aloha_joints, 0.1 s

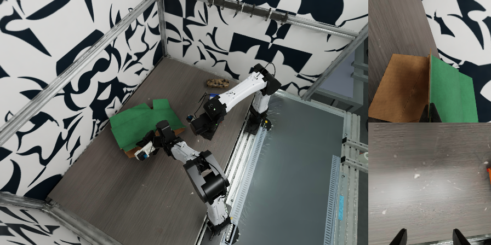R joints 55 106 86 -74 7 57, 206 -47 108, 6 -12 -99, -4 -99 12, 50. L joints -31 112 65 11 -46 -88, 479 159 116, 85 33 -41, 51 -33 80, 3. Camera 127 384 944, 22 -45 -87, -90 -44 0
[-0.545, 1.953, 1.141, 0.198, -0.801, -1.534, 0.03, 0.957, 1.849, 1.500, -1.284, 0.129, 0.996, 0.54]

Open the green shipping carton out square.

[-0.431, 1.923, 1.118, 0.266, -0.530, -1.270, 0.00, 1.030, 1.931, 1.579, -1.292, 0.231, 0.863, 0.46]
